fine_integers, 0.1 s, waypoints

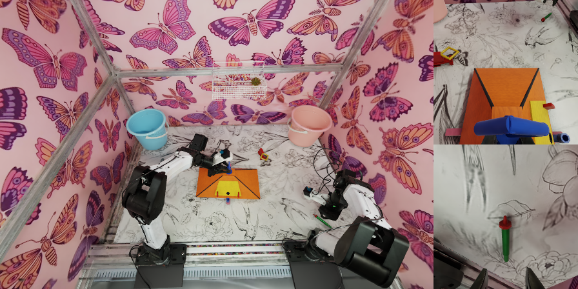R 130 -394 73, -5 -7 -100, 72 -70 1, 32. L 314 17 155, -5 -86 -50, -100 6 -1, 16. Camera -118 65 872, 63 0 -78, -2 -100 -2
12997,-39410,7269,28565,12032,-1174,3180,31416,1744,15509,15236,-16281,8847,1574

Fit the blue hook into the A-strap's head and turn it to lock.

12997,-39410,5769,28697,11989,-1245,3192,31416,1744,15709,15210,-16266,8770,2996
